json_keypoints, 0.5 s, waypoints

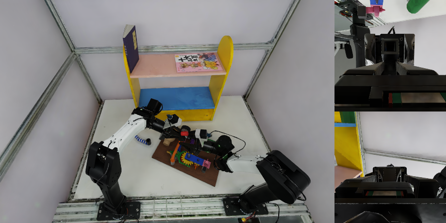R 260 -15 227, 31 94 12, -95 31 -4, 54. L 264 -3 249, -28 -89 -36, 95 -32 4, 17. Camera -118 62 877, 65 -1 -76, -3 -100 -2
{"right": {"points": [223.4, -128.1, 212.5, 295.1, -26.4, 228.9, 225.3, -3.3, 225.8]}, "left": {"points": [298.4, 103.9, 292.0, 282.0, -8.9, 250.1, 246.8, 2.9, 248.5]}}

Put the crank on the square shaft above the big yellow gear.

{"right": {"points": [223.9, -127.7, 209.7, 296.5, -26.2, 224.7, 226.0, -2.6, 221.7]}, "left": {"points": [298.5, 104.0, 291.9, 274.8, -6.2, 249.2, 253.5, 1.0, 248.3]}}
